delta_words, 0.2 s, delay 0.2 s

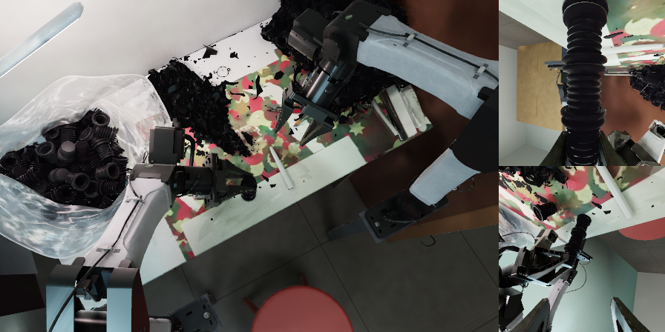R 85 618 255, -45 71 -54, 89 32 -33, 59. L -4 683 171, 91 41 7, -9 2 100, 29. Camera 798, 0 96 29, 100 0 0

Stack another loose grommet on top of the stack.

R right 0 tipaway 0 close 1 L left 1 away 2 tipaway 1 open 10
